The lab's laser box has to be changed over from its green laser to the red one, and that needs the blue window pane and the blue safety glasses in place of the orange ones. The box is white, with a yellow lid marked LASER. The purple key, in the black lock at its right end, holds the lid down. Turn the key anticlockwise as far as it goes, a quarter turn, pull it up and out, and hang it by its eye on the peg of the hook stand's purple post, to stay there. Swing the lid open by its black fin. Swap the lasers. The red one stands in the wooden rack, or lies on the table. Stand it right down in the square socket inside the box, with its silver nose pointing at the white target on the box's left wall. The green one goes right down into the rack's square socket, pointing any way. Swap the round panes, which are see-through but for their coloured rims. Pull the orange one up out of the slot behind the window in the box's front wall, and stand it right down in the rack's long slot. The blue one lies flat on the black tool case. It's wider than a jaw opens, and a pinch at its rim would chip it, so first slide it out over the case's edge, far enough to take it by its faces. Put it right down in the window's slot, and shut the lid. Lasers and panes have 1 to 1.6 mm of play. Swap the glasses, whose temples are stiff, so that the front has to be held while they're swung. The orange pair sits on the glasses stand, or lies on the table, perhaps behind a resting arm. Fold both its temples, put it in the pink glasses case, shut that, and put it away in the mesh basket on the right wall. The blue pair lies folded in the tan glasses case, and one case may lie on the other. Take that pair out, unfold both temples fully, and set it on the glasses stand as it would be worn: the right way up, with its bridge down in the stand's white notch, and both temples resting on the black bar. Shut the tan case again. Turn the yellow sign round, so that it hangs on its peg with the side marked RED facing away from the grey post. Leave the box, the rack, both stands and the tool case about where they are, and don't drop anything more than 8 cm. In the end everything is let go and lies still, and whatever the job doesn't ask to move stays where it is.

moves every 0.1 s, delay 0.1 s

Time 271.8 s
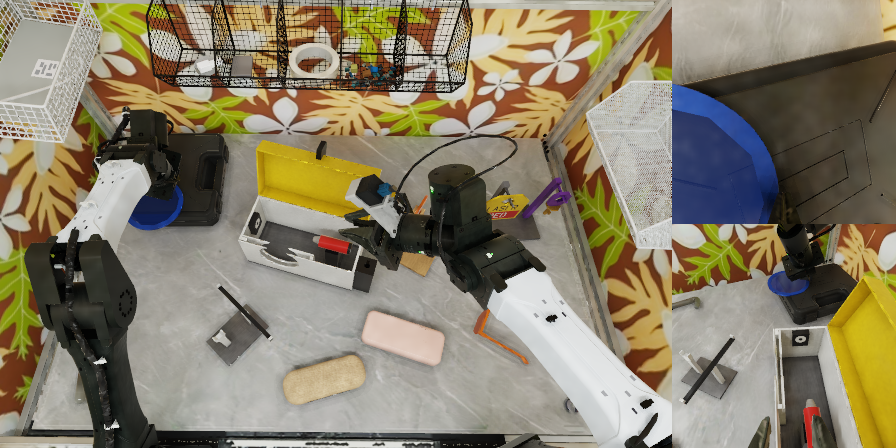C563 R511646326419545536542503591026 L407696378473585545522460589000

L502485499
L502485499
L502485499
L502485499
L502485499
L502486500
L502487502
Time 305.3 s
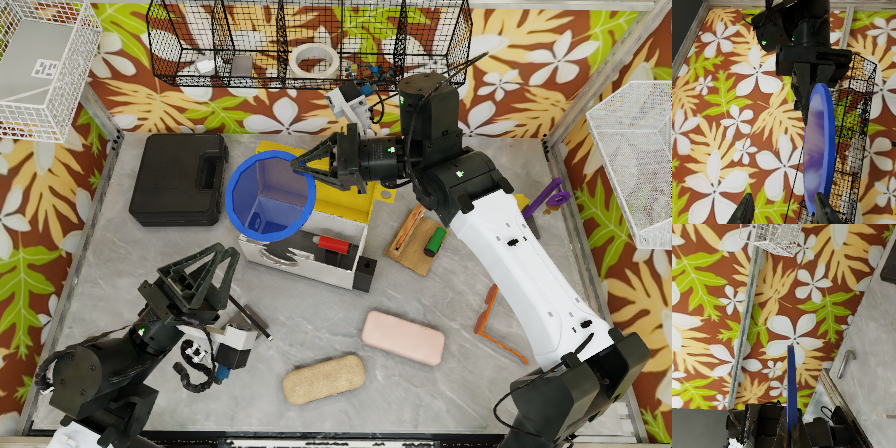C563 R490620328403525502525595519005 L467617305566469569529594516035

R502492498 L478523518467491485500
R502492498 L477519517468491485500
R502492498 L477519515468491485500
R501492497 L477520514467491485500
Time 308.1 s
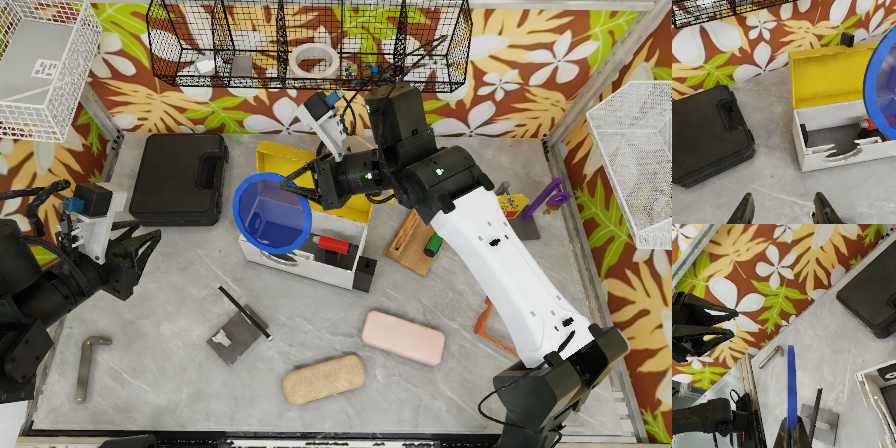C563 R487630329411544509537561570005 L434633316538548579590500456035

R489540506522495486497 L500506496495500498500
R489543506521496485497 L501506496495500498500
R490539506522496486497 L501506496495500498500
R490537506523495487497 L500506496495500498500
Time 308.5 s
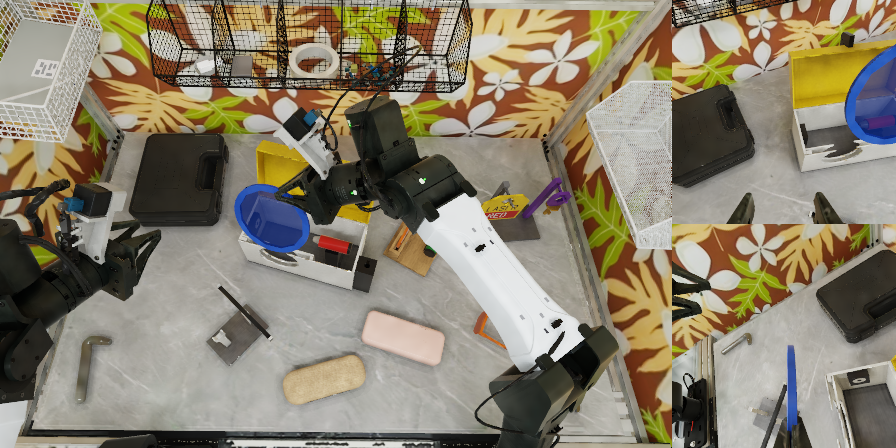C563 R485637331416552515539539583005 L434633316538548579590500456035

R490533507524495488497 L500506496495500499500
R491528507524496489497 L501506496495500499500
R491522506522496491497 L500506496496500499500
R493516506519497493497 L500506497496500499500
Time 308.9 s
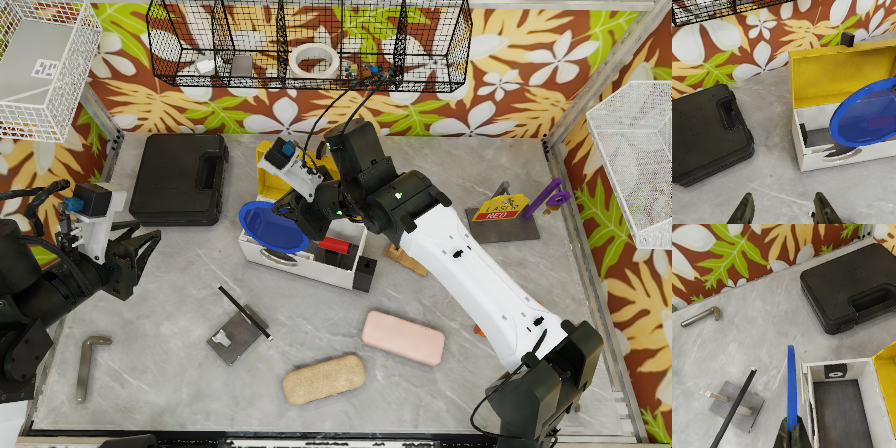C563 R483647332423560521538518591005 L434633316538549579590499456035

R495509506515498497497 L500506497496500499500
R497505505511499499497 L500506497496500499500
R498503504508500500497 L500506496496500499500
R498499502506500501497 L500506496496500499500
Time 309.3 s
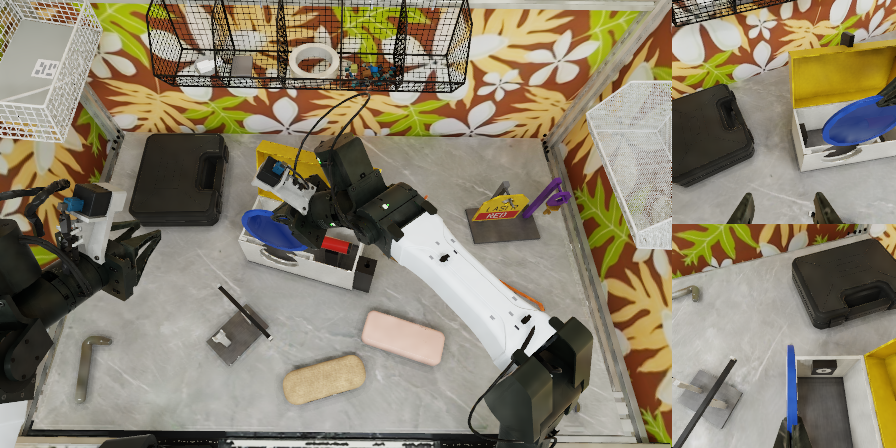C563 R482653333426562525536506593005 L434633316538549578590499456035

R497498501505500502497 L501506497496500499500
R497498500505500502497 L500505497496500499500
R497496500504500502497 L500505497496500499500
R497494500504500502497 L500505497496500499500
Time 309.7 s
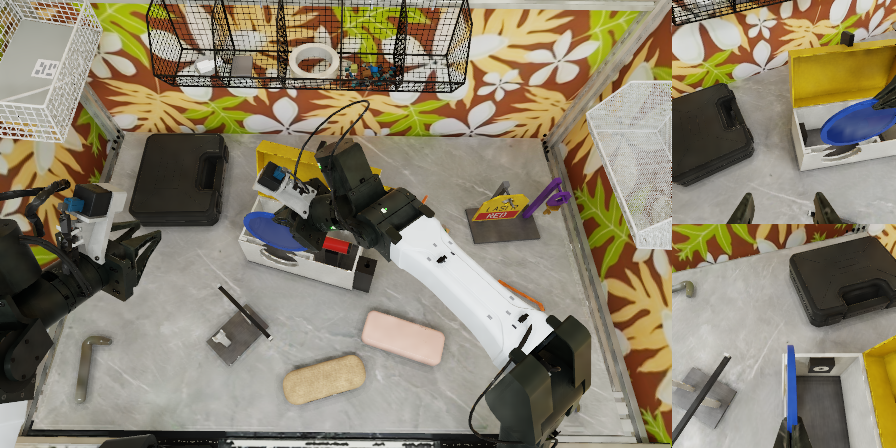C563 R482655334426562526536504593005 L434633316539549578590499456035

R497491500504500502497 L500505497496500499500
R497492500503500502497 L500504497496500499500
R497492499503500501497 L500503498497500499500
R498493499503500501497 L500503498
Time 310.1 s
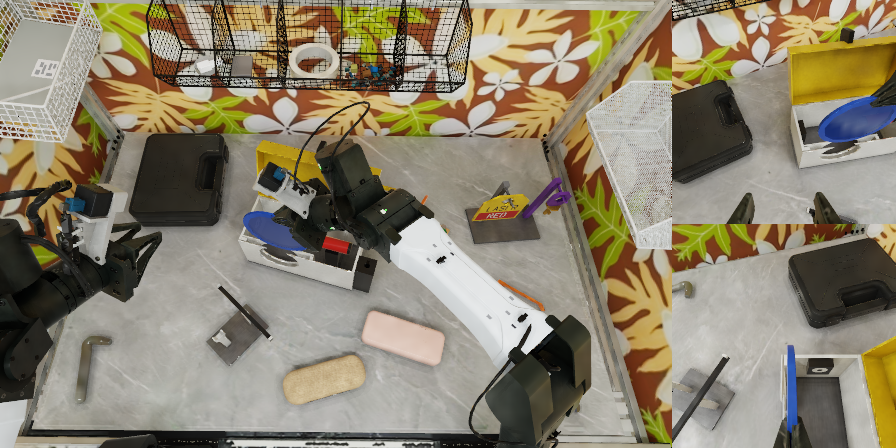C563 R482655334426561526536503593005 L435634315539550578590498456035

R498493499503500501497 L500503498
R498493499 L500503498
R498493499 L500502498
R498493499 L500502498
R498493499 L500502499
R498495499
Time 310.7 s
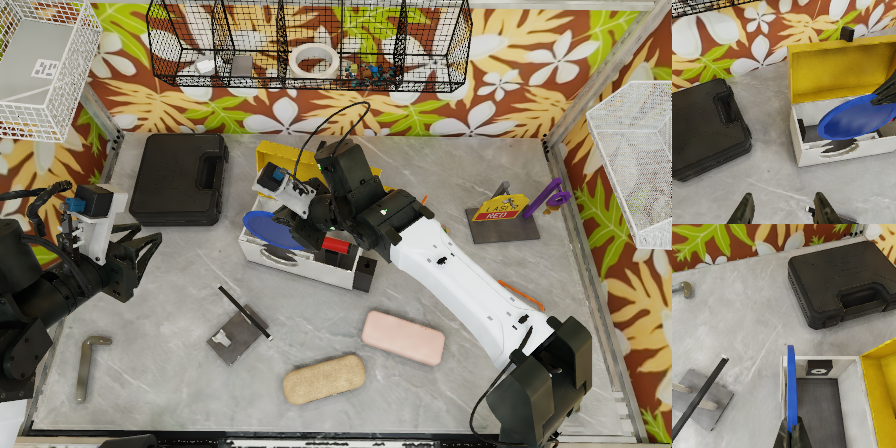C563 R482654334425561527536502593005 L435634315539551577590498456035

R499498500
hold
hold
hold
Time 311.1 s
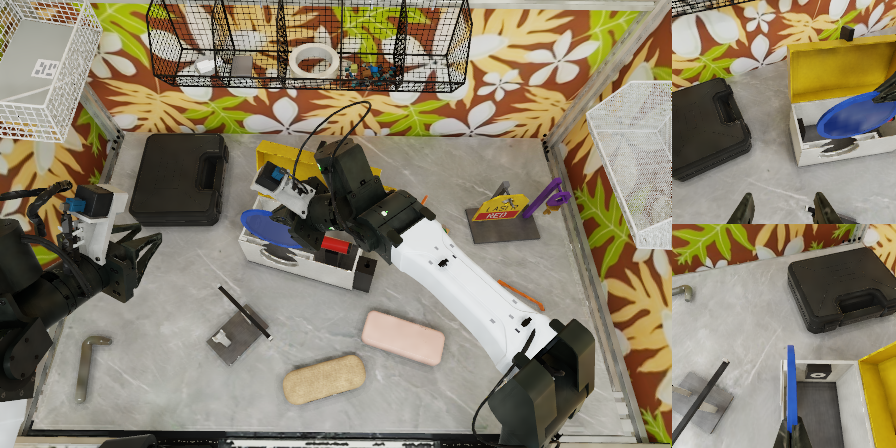C563 R481653334425560528536501593005 L435634315539551577590497456035

hold
hold
hold
hold
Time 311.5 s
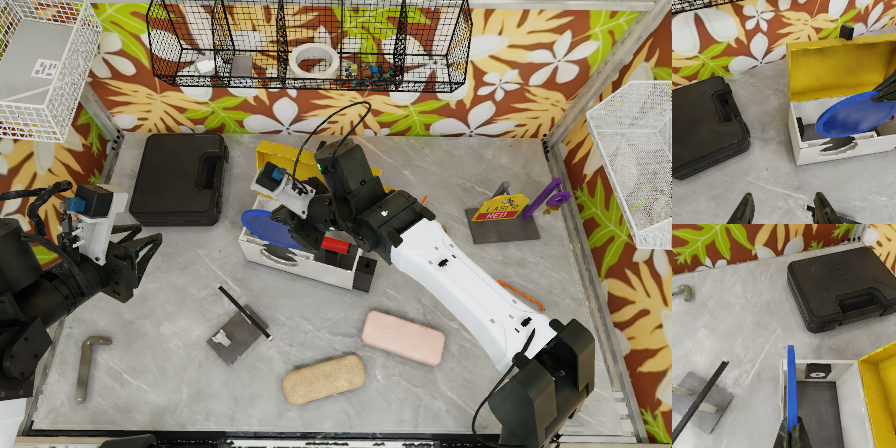C563 R481653334425560528536501593005 L435635315539551577590497456035

R499502499
R499503498500500501497
R498504497
R498503497500500502497
R498498499
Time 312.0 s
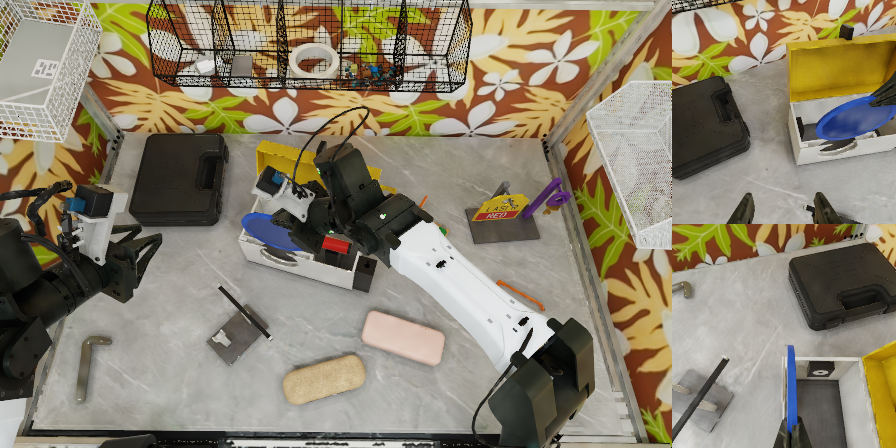C563 R481655333425561527535501593005 L435635315539551577590497456035

R499495500
R499493500
R499494500
R500495499
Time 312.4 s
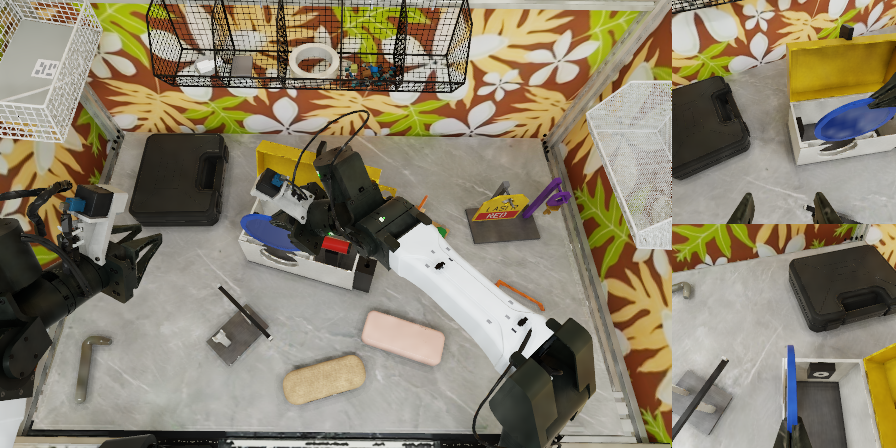C563 R481655333425560528535501594005 L435635315539551577590497456035

R500497499
R500497499
R500497499
R500496499
R500497499
R500496499
R500497499
R500496499
R500497499
R500497499
R500497499
R500496499
R500496499
R500497499
R500497499
R500501499
R500505499
R500508499
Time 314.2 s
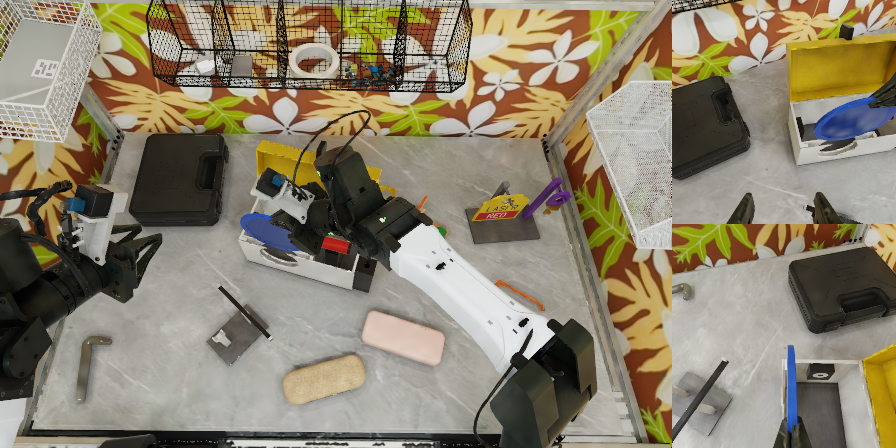C563 R481656333424559528535500594005 L435635315539551576590497456035

R499508500
R499505500
R498504501
R499505501
